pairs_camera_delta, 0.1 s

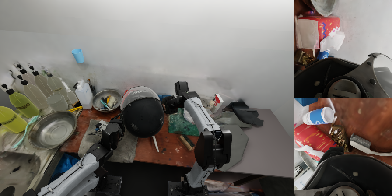R 101 59 813, -49 25 83, 25 96 -14, 47. L -151 118 750, 7 -52 85, -1 -85 -52, 47. Camera 837, 3 -68 -73

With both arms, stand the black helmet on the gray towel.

R: position x=-47 y=-14 z=-29 rotation rx=+3.7 ry=-4.2 rz=-0.1 grip=-44 | L: position x=-23 y=-9 z=-28 rotation rx=+4.9 ry=+4.7 rz=-0.9 grip=-44
